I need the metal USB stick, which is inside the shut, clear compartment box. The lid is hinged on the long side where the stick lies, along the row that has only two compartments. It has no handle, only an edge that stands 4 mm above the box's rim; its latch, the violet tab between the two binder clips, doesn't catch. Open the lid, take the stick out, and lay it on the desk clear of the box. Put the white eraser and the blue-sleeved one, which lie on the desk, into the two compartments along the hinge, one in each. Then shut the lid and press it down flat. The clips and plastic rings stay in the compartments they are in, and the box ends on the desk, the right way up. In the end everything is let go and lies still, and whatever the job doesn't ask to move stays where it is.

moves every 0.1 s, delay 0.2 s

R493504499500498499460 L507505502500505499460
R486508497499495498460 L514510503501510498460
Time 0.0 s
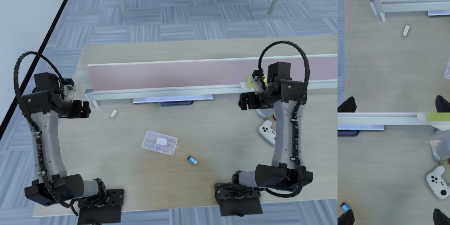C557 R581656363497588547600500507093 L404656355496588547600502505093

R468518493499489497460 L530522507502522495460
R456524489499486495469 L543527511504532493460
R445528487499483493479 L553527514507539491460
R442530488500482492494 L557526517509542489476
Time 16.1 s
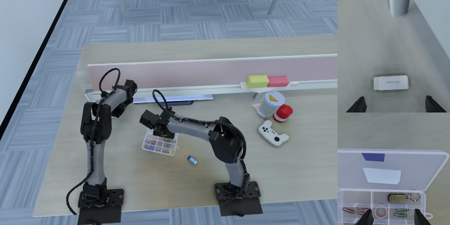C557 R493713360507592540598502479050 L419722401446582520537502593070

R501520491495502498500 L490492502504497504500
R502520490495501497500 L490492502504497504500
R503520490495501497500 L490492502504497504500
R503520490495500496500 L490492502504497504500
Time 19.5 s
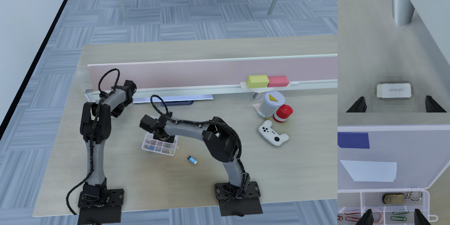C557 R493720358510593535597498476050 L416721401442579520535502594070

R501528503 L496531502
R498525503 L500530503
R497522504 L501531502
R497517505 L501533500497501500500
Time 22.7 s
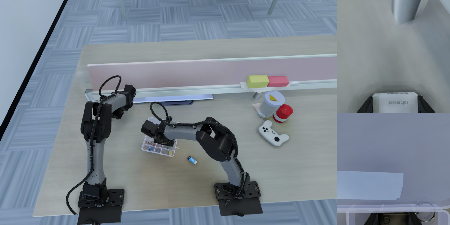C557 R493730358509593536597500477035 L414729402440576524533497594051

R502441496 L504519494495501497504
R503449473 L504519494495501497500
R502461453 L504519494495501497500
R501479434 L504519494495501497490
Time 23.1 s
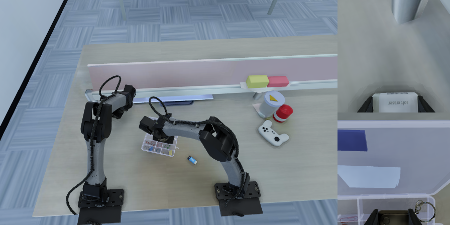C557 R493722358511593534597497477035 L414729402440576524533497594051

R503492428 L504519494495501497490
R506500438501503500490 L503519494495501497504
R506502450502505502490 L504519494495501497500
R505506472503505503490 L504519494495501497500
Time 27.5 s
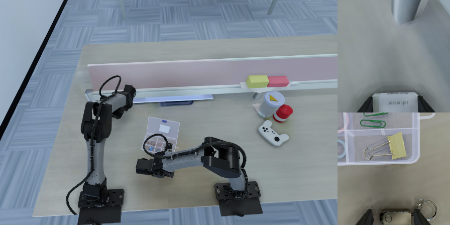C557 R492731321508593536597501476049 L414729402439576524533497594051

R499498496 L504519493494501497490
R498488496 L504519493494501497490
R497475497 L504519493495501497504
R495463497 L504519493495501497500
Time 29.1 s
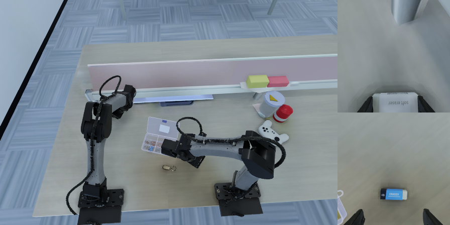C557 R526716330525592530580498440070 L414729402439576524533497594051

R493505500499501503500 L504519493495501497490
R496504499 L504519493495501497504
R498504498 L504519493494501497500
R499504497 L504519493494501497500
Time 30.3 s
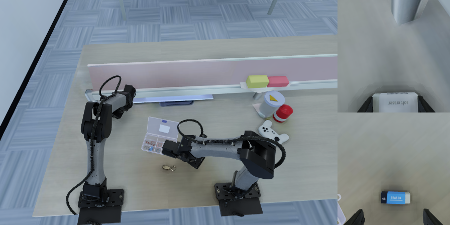C557 R525719331523592531579501439070 L414729402439576524533497594051

R500503498 L504519493494501497500
R500502499 L504519493495501497500
R500502499 L504519493495501497490
R500502499 L504519493494501497490
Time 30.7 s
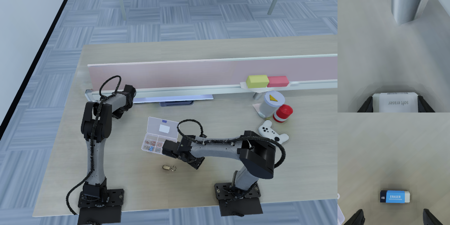C557 R525719330523593530579500439070 L414729402439576524533497594051

R500502499 L504519493494501497504
R500502499 L504519493494501497500
L504519493494501497500
L504519493495501497490
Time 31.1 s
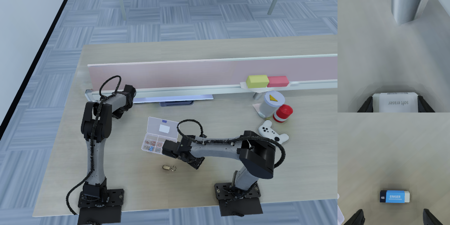C557 R525720330523593529579500439070 L414729402439576524533497594051

L504519493494501497490
L504519493494501497504
R502509502 L504519493495501497500
R504518503500502500500 L504519493495501497500
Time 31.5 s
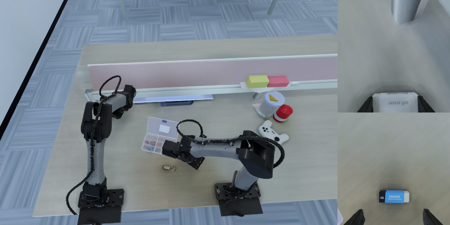C557 R525720330523593529579499438070 L414729402439576524533497594051

R504524503 L504519493494501497490
R501525502 L504519493494501497490
R496519502 L504519493495501497504
R495515503 L504519493494501497500
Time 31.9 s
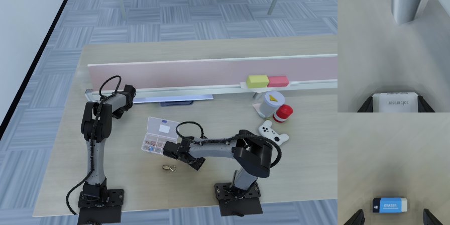C557 R527725330526593528578497437070 L414729402439576524533497594051

R495513503 L504519493494501497500
R497513502 L504519493495501497490
R498509501501500501471 L504519493495501497490
R498505501500500501471 L504519493494501497504
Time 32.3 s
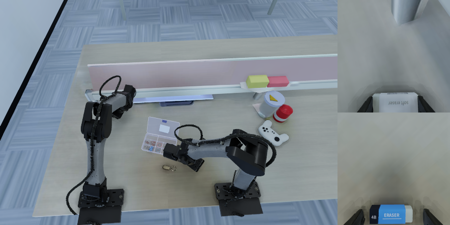C557 R527730330525593528578498437070 L414729402439576524533497594051

R501504500500500500485 L504519493494501497500
R502504499499500499494 L504519493495501497500
R502504499499500499494 L504519493494501497490
R502504499499500499494 L504519493494501497490
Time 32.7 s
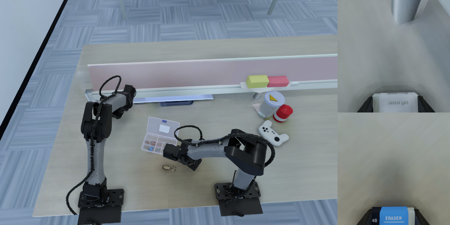C557 R526731331523593529578500437048 L414729402439576524533497594051

R502504499499500499504 L504519493495501497504
R502504499 L504519493494501497500
R502504499 L504519493495501497500
R502504499 L504519493495501497490
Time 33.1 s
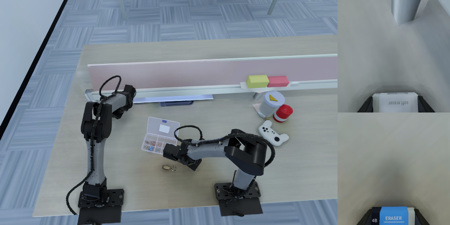C557 R526731331523593529578500437048 L414729402439576524533497594051

R502504499 L504519493494501497490
R502504499 L504519493494501497504
R502504499 L504519493495501497500
R502504499 L504519493495501497500
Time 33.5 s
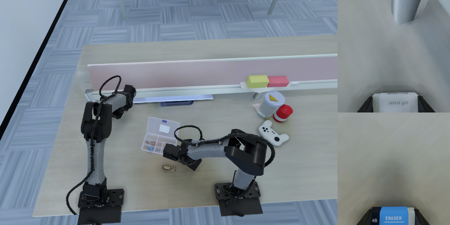C557 R526731331523593529578500437048 L414729402439576524533497594051

R501491500 L504519493494501497490
R500479501 L504519493495501497490
R500462500 L504519493495501497504
R499447501 L504519493494501497500
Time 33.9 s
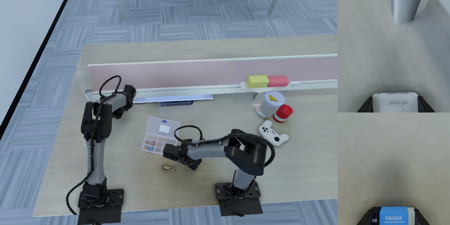C557 R526731331524593528577499437048 L414729402439576524533497594051

R486446510501495501500 L504519493494501497500
R475451518500491500500 L504519493495501497490
R459471530499486498500 L504519493495501497490
R449488537499482495500 L504519493494501497504
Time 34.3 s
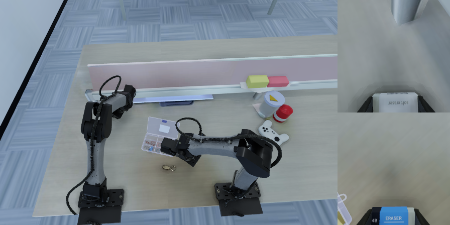C557 R521717333521593529578502437048 L414729402439576524533497594051

R442501541499480494500 L504519493495501497500
R439502543500478496500 L504519493494501497500
R436498546501477498500 L504519493495501497490
R436496547501477498500 L504519493495501497490
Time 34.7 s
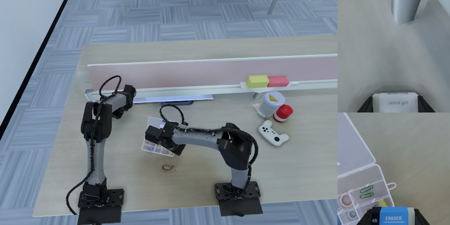C557 R503715344518594530586500448048 L414729402439576524533497594051

R439499544501477497500 L504519493495501497504
R445503540501478496500 L504519493494501497500
R466513526500483496500 L504519493494501497500
R484520514500489496500 L504519493495501497490
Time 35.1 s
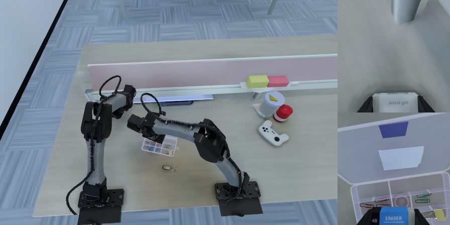C557 R479716358510593534594503466048 L414729402439576524533497594051

R498515505500493496500 L504519493495501497490
R497507504501496499500 L504519493494501497504
R497503504501497500500 L504519493494501497500
R498502503 L504519493495501497500
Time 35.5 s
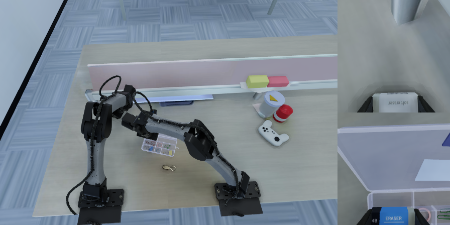C557 R473721362510593534597499475048 L414729402439576524533497594051

R498502503 L504519493495501497490
R498502503 L504519493494501497490
R498502503 L504519493494501497504
R498502503 L504519493495501497500
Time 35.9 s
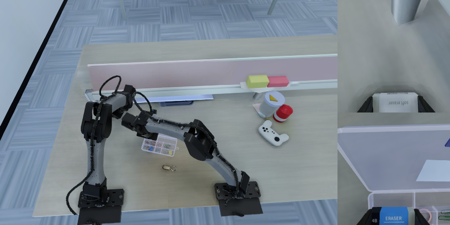C557 R473721362509593534597499476048 L414729402439576524533497594051

R498502503 L504519493495501496500
R499502503 L504519493494501496490
R500502502 L504519493495501497490
R500502502 L504519493494501497504
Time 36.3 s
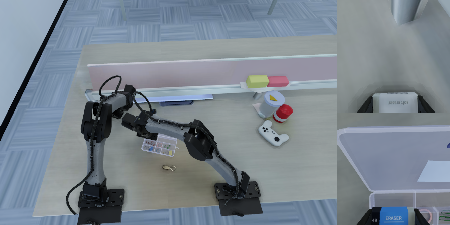C557 R473721362509593535597500477048 L414729402439576524533497594051

R501501501 L504519493494501497500
R500501501 L504519493495501496500
L504519493495501497490
L504519493495501497490
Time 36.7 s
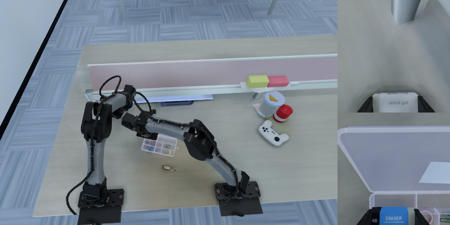C557 R473721362509593535597500477048 L414729402439576524533497594051

R501509500 L504519493495501497504
R501517499 L504519493494501496500
R501522499 L504519493495501496500
R499521500 L504519493495501497490
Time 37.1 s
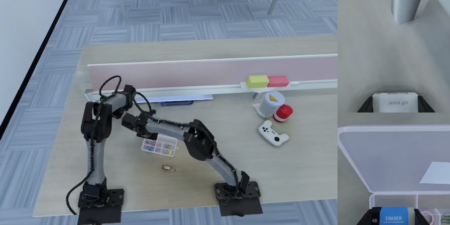C557 R473723362509593535597499477048 L414729402439576524533497594051

R496517501 L504519493495501497490
R496514502 L504519493495501496504
R496512501 L504519493495501496500
R497512501 L504519493495501497500
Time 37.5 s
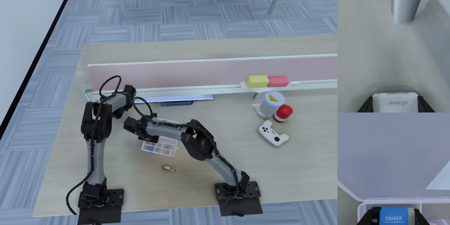C557 R474729362510593534597498477048 L414729402439576524533497594051

R499509500501500500514 L504519493494501497490
R500508499500500500506 L504519493495501496490
R500508498 L504519493495501496504
R501508498 L504519493495501496500
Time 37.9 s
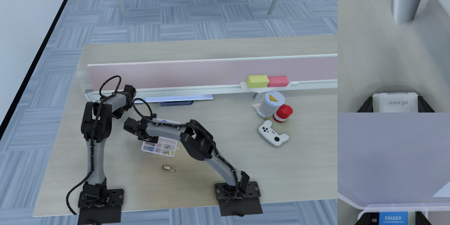C557 R473731362509593536597500477051 L414729402439576524533497594051

R501508498 L504519493495501496500
R501508497 L504519493495501496490
R501508497 L504519493495501496490
R500496498 L504519493495501497504
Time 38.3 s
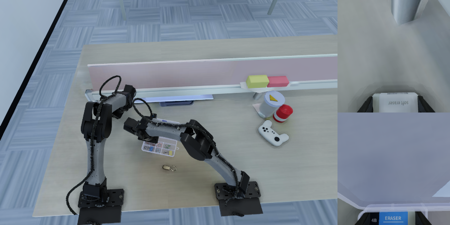C557 R473731362509593536597500477051 L414729402439576524533497594051

R500484499 L504519493495501497500
R498469499 L504519493495501496500
R498456500 L504519493495501496490
R506446495501497498500 L504508492494501496490
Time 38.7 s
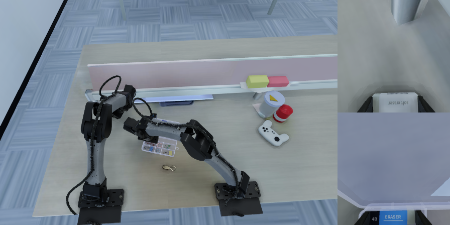C557 R473730362509593536597500477052 L414729402439576524533497594051

R516441489501493496500 L504496490495501496504
R537451476505482492500 L506483487495501496500
R549455468510471491500 L508470484495501496500
R556462464514463490500 L518456472495501497490
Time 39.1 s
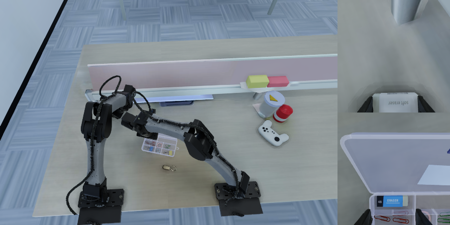C557 R475719362510593535598496481052 L414729402439576524533498594051

R543466469517458494500 L526443464498500497490
R536471473518456495508 L539441458501508498504
R537475475519456495508 L548450450500517497500
R537475475519456494500 L554468446498527497500
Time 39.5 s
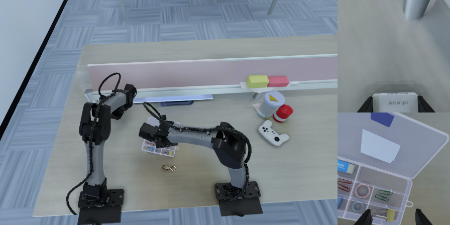C557 R498713348510589544597482514054 L418722395441578520534502594051

R538475474519456494500 L556480448497534497490
R538475473518456493500 L560486454498539496490
R540477472518456492500 L563487458499541495504
R540479472517458491500 L568487467500542494500
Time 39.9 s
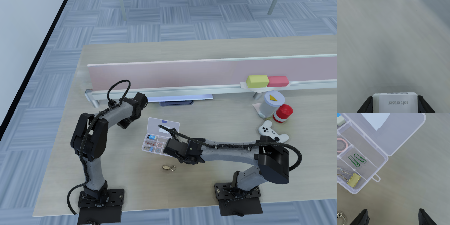C557 R517709337495582556580470552060 L434715377449580531559506581051

R541482471516460490500 L571488473500542494490
R532487478513469490500 L576491481499542494490
R526493484510477490500 L579493485498543494504
R515497492506487491500 L581493487498543493500
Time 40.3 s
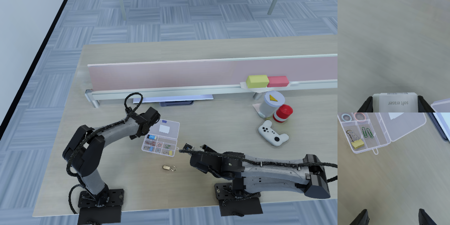C557 R531704327473574562552457574060 L454715364468583545587508548051

R508500496503493494500 L584493487498544493490
R503498498502496498500 L581496489498542494490
R500497499502498501500 L578498491498540494504
R499496500502499502500 L556506495500528494500
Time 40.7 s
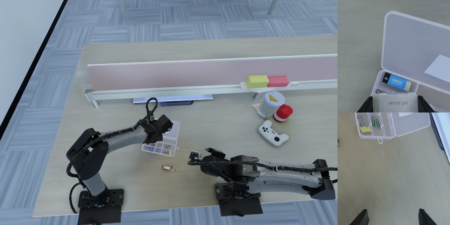C557 R536703324470573562536449578060 L477716359491587549600506507051

R498496500502499503500 L538511499501517494490
R498495500501499503500 L524506501502509494490
R497496499501499503500 L516501501502506495504
R497495499501499504500 L513495500502504495500
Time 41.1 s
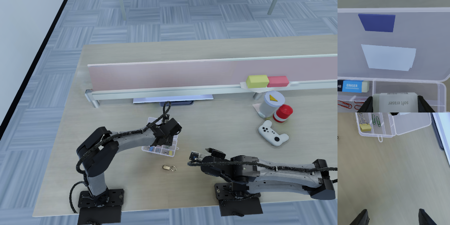C557 R537704324471573562535448578060 L490721358505588547598504482051

R497495500501500504500 L512492500502503496500
R497495500501499504500 L510492499502503496490
R497495499501499504500 L510493499502503497490
R497495499501499504500 L510493499502503496504
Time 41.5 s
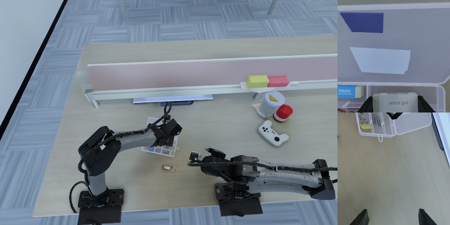C557 R537704324471573562534447578060 L491722358507588547598503480051

R497495499501500504500 L509493499502503496500
R497495500501500504500 L509493499501502497500
R497495500501500504500 L509492499501502497490
R497495500501500504500 L509492499501502497490
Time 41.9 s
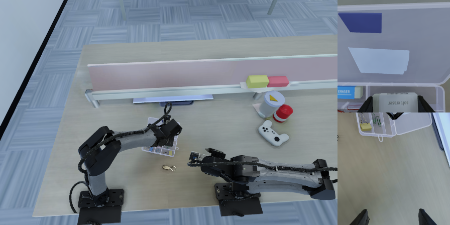C557 R537704324471573562534447578060 L492722358507588547598503480051

R497495500501500504500 L509492499501502497504
R497495500501500504500 L509492499501502497500
R497495500501500504500 L509492499501502497500
R497495500501500504500 L509492499501502497490
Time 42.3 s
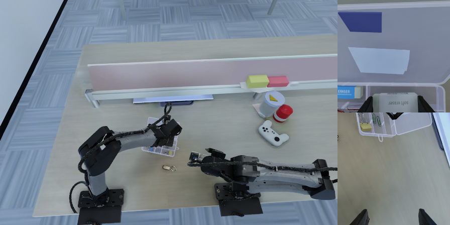C557 R537704324471573562534447578060 L492722358507588547598503480051

R497496500501500503500 L509492500501502497490
R497497500 L508492501502502497504
R498498500 L506492502502501497500
R498498500 L505492502502501497500
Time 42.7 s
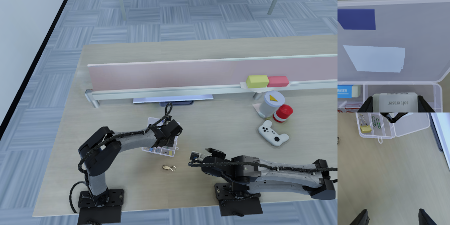C557 R537703324470572562535447578060 L492723357508588547598503479051

R498498500 L505492502502501497490
R498498500 L505492503502501497490
R498499500 L505492503502500497504
R498499500 L504493502502500497500
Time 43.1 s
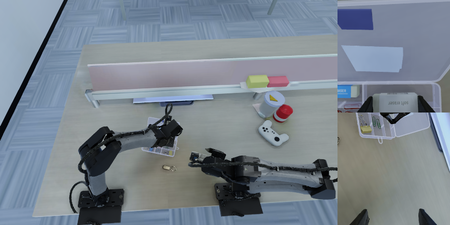C557 R537703324469572563534447578060 L493722357508588547598503478051

R498499500 L504492503502500497500
L504492503502500497490
L505502501502500497490
L506511499502500497504
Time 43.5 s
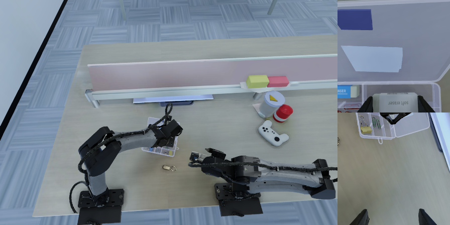C557 R537703324469572563535447578060 L493722357508588547598503478051

L505519499
L502525498
L500523500501499499490
L501517502
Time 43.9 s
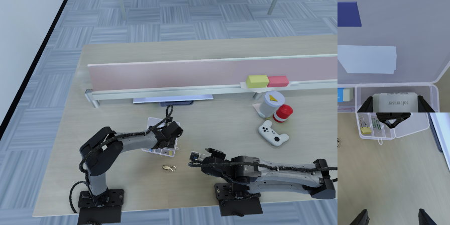C557 R536703324469572563535447577060 L494725357510587547597502477051

L500517501501499499504
L498519499
L495518497499499502514
L493518495498499503511
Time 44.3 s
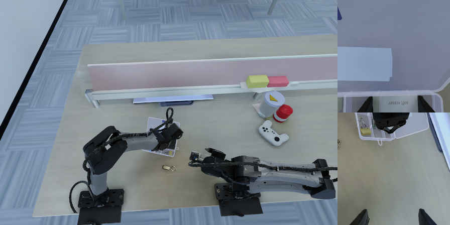C557 R536703324469571563536448577060 L496728358512586550597499477051

L492517494497499503506
L489517494496499504500
L489517494496499504500
L490517493496499504500
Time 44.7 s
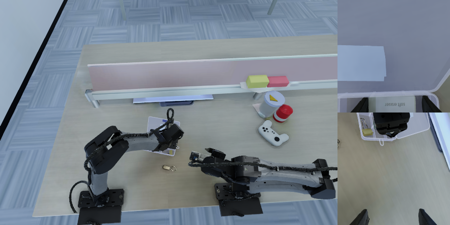C557 R536703324469571563536448577060 L497729358514585551597498477062

L490517493496499504500
L490517493496499504500
L489517494496499504500
R490502502500500500460 L490505495496499504500
R480504503500500500460 L491494495496499504500
R459508507500500501460 L492480495496499504500
R442509510500499503479 L493467496497499503500
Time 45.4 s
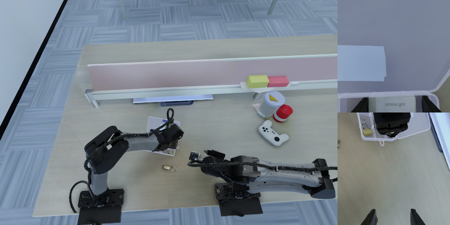C557 R536703324469571563536448577041 L497729358513585551597498477062

R427507512501500506494 L494449498
R417503514501500509500 L494435500500500499500
R413501514502499511500 L494443502499513497500
R412499515502500512500 L492459501498526498500
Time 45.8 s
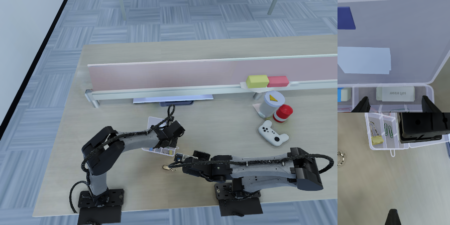C557 R521712326477575561530445578000 L496721358510587548597502477062

R418502513502500511500 L490475502498536499500
R424505512501500509500 L493483502498541499500
R447511509501500507500 L498484500499545498518
R467516506501500505500 L502481500499547496518
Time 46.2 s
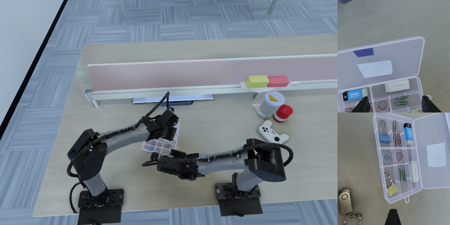C557 R495716330473574562532446578000 L494708360523587544590498457062

R485511503500500504500 L504478501500549494510
R491504502500500503500 L506474502501549493500
R495498501 L507476505501550492500
R497499501 L505484504499550494500
